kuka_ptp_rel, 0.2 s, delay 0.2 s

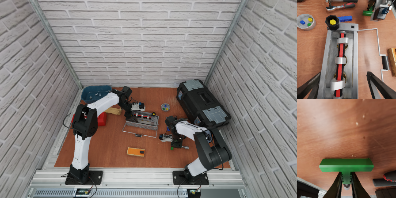R joints 21 88 42 -49 9 -53, 192 -258 17, -5 -19 -98, 97 -26 0, 19. L joints -26 125 103 -58 36 68, 368 14 99, -14 -59 -80, -98 17 5, 84. Camera -123 -59 886, 64 0 -77, 0 -100 1

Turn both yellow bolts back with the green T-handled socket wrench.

R: PTP_REL {A1 0.33, A2 -6.35, A3 0.16, A4 0.61, A5 -0.27, A6 0.69}
R: GRIP(0.0)
L: PTP_REL {A1 0.54, A2 -3.19, A3 -0.05, A4 -1.19, A5 0.15, A6 0.87}
